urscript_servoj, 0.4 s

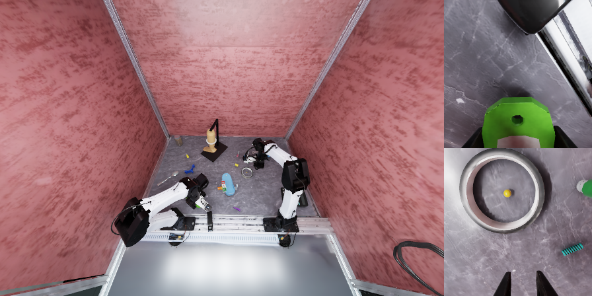R joints 15 112 89 -67 -1 -59, 355 -208 85, 0 0 -100, 96 -27 0, 23. L joints -39 66 35 -58 4 87, 114 195 48, -3 -8 -100, -80 59 -2, 60. Camera -130 52 873, 64 0 -77, 1 -100 1
servoj([0.2679, 1.9528, 1.5482, -1.1621, -0.0128, -1.0284]) # right
rq_move(193) # right
servoj([-0.6883, 1.1442, 0.6069, -1.0062, 0.0775, 1.5220]) # left
rq_move(91) # left

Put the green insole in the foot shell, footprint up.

rq_move(197) # right
servoj([-0.7011, 1.2707, 0.8477, -1.1202, 0.0318, 1.2529]) # left
rq_move(202) # left
